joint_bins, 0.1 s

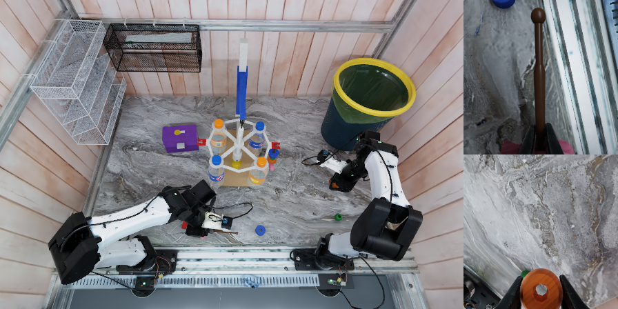R joints -19 83 65 -73 -10 -67, 230 -354 120, 5 18 -98, 74 -67 -8, 33. L joints -53 70 39 -45 20 47, 88 87 65, -14 -39 -91, -97 22 5, 8. Camera -130 20 947, 50 -1 -86, -1 -100 1

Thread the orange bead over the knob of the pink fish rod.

135 121 124 128 121 131 0 132 126 125 132 134 129 0
